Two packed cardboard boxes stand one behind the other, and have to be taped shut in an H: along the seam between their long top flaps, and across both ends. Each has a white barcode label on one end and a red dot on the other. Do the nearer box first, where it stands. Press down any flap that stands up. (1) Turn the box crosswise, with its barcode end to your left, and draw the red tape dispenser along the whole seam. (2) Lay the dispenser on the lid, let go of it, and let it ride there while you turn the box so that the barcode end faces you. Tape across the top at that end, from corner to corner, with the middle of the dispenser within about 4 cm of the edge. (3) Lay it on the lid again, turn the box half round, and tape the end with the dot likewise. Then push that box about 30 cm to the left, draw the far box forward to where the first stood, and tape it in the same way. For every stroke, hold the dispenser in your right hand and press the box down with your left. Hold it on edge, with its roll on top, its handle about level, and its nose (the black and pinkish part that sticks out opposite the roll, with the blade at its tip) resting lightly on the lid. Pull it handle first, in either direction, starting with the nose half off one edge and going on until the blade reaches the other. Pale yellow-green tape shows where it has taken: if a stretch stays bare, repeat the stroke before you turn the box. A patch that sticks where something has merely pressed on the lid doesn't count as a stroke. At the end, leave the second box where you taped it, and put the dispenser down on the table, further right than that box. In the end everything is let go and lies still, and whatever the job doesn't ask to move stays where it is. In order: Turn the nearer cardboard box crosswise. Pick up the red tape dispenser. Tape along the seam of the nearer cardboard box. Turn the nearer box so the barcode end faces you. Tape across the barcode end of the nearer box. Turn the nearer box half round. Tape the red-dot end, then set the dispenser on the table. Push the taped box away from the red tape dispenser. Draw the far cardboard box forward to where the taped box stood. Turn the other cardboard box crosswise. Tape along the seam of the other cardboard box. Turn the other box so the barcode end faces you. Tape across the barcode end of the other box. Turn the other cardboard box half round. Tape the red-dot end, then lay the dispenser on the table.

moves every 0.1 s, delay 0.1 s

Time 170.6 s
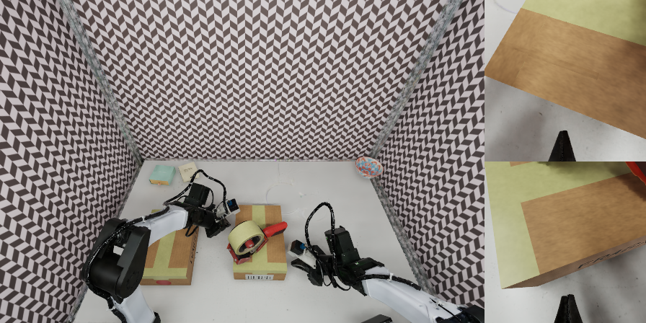C546 R538700327430566527537502593000 L485702361561576523533502406000

hold
hold
R497499501500500500500 L502500501
R495498503501501501500 L504500501
R489497506501503501500 L510500500
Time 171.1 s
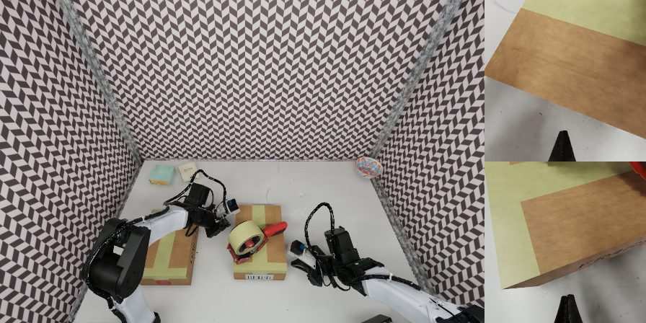C546 R538700326430566527537502593000 L485702361561576523533502406000

R485497508501505501500 L516501499
R481498506501508501500 L518502500498503501500
R480496506501511502500 L517503503498506503500
R477495502502514503500 L513504510497508505500
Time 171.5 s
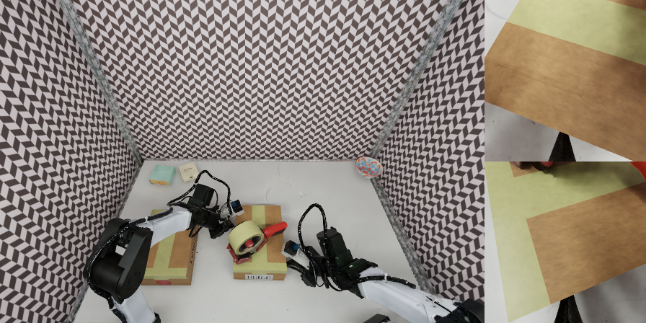C546 R533701326431567528540502592000 L488702360561576521532501405000

R472491499503515506500 L514504512497512505500
R466488498504514508500 L517503512497514505500
R464485500504515509500 L519502509497516504500
R463484503505515509500 L522502505497517504500
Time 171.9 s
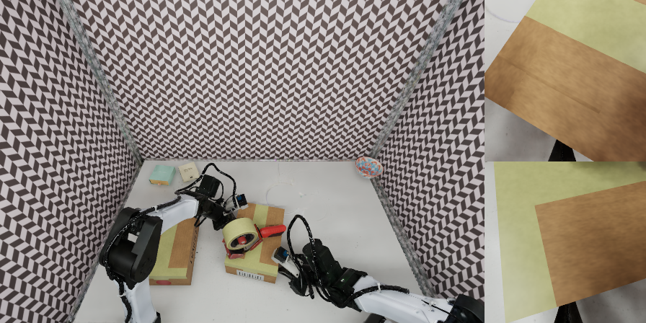C546 R526703322435568534548502588000 L490702367557580517526501403000

R462484505505515509500 L525502502496517504500
R461483509505515510500 L528503499495518504500
R459480512506516510500 L530504497495518504500
R456476517507515511500 L530505494495518504500
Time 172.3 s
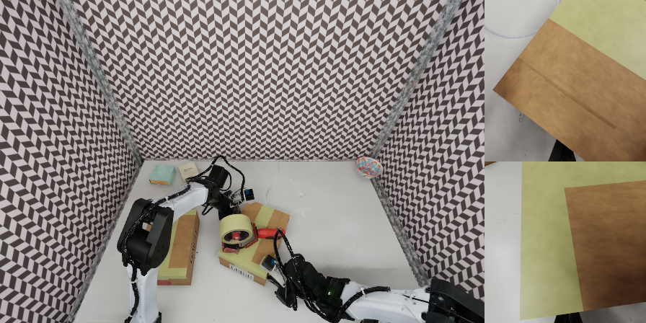C546 R517706317440569539556501583000 L496702374554583510514503401000

R455473519507515512500 L530505491495517504500
R456473522507515512500 L530506488494517504500
R456473523508515512500 L530508485493517505500
R456473525508515512500 L531510481493517505500
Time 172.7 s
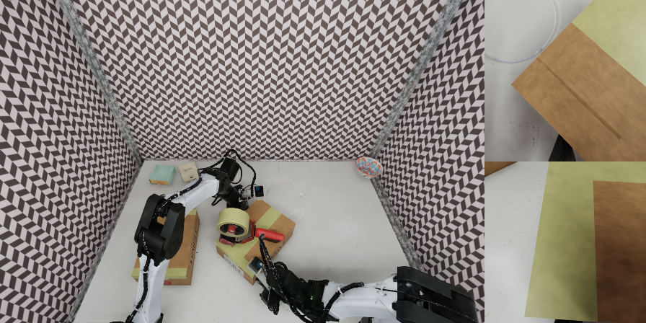C546 R508707317443569545563501578000 L503700378552585506502506400000

R458474526508515512500 L531511478493517506500
R463474525507513511500 L527512477492515505500
R469476524507511510500 L523513476492513505500
R480479516506509508500 L512514479491509504500
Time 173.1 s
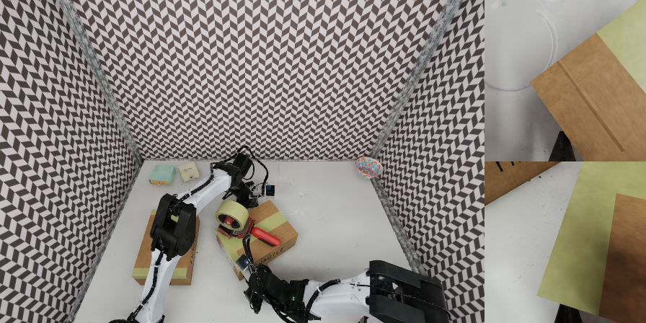C546 R498706319445566551568501573000 L512699380550586503490509401000

R489481510506508507500 L504515483490507504500
R500483499506505505500 L494513494491503503500
R508485490505503503500 L486512505492499503500
R528486487504497498500 L467503517495489503500
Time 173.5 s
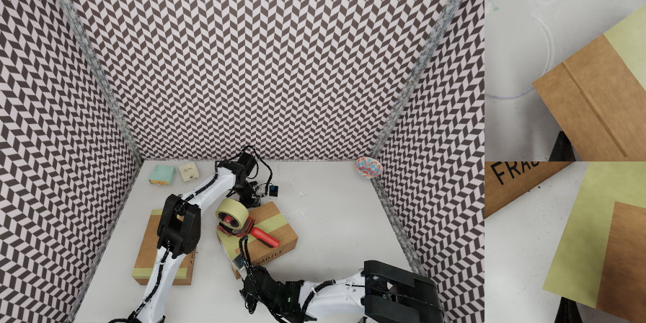C546 R496704319445564554571501571000 L513699380548588499486506401000

R546488488503493493500 L451494527498479502500
R565487495502488490500 L430482530501467500500
R575487498500483487500 L419469528504459498500
R575482506501479489500 L419450517508454493500
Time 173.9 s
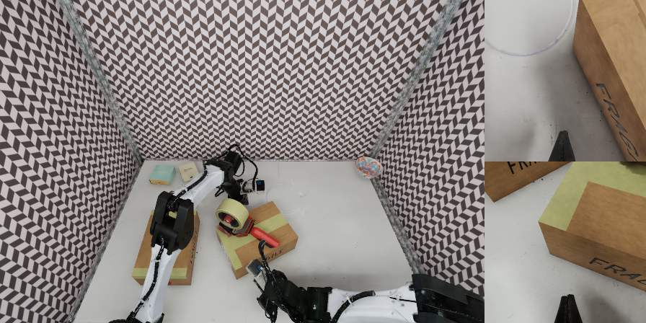C546 R510698314443564551566499575000 L497702385545589504508500400000

R569479507502474490500 L425439511511451489500
R560477519505473491500 L434443487509450485500
R552477528507472491500 L441450471507450483500
R539474545507472492500 L455461448503451484500
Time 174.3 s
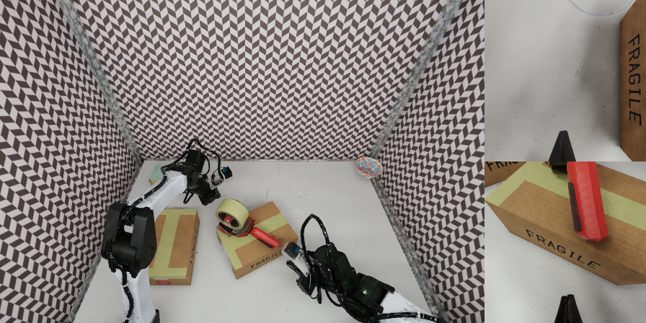C546 R536688325441563550560492580000 L472688382544585531554502416000

R529470559508472493500 L465465437501452485500
R514478570506471494500 L478472429501453488500
R505484575504472495500 L486478424501454491500
R492494574501471497500 L499486425502456493500
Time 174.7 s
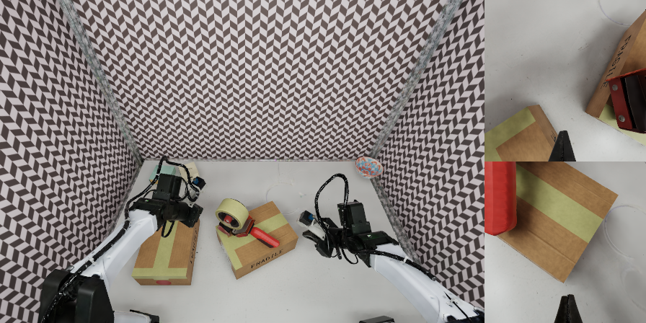C546 R548684348441570540546488588000 L462679358536579550585494448000

R485498573499472498500 L502491427502457495500
R476508565496472500500 L508498435503460496500
R470515557493473501500 L509502443504461498500
R462520542490473504500 L514508452506463499500
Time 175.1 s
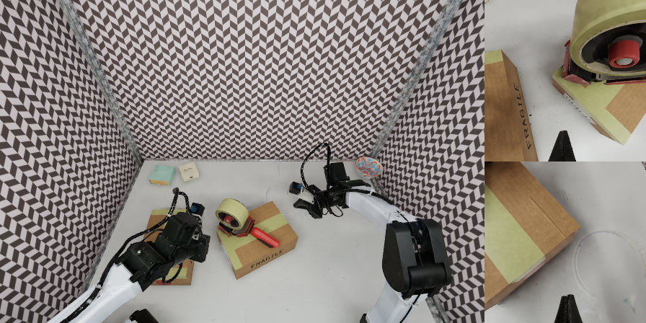C546 R544685376435572524523488597000 L471674332529574560595487471000

R455522531488472506500 L517510460508465500500
R446524513487472509500 L525514470513466500500
R441525500487473511500 L535513477518469500500
R446523483488477511500 L546519488526474498500
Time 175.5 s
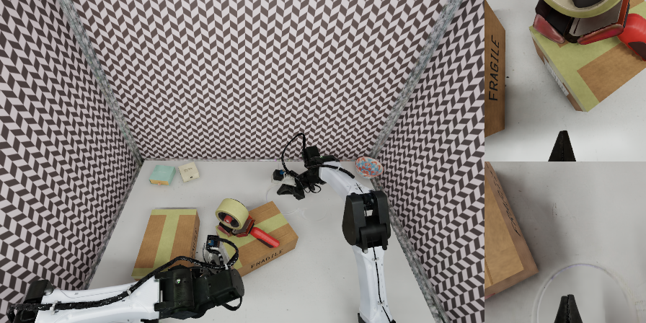C546 R530694394430571504498493600000 L484682313513575565599492489000

R451519474489481511500 L553526496531479497500
R469511472490487509500 L548531509533485497500
R482504480493493507500 L544533516532491498500
R493500488495496505500 L527522518525496499500
